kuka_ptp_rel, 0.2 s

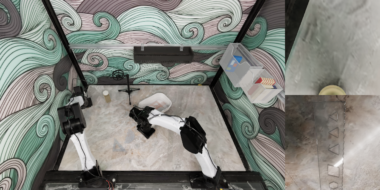R joints 54 127 105 -68 0 99, 248 38 57, 0 -1 -100, -70 -71 1, 47. L joints 21 129 95 -26 0 0, 505 500 27, 46 18 -87, 36 -93 0, 25. Camera -121 54 884, 65 1 -76, 1 -100 0

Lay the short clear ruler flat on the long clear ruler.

R: PTP_REL {A1 0.23, A2 0.14, A3 -1.54, A4 2.04, A5 0.11, A6 -0.25}
R: GRIP(52.7)
L: PTP_REL {A1 -0.02, A2 0.04, A3 0.09, A4 -0.05, A5 -0.01, A6 -0.02}
L: GRIP(22.7)
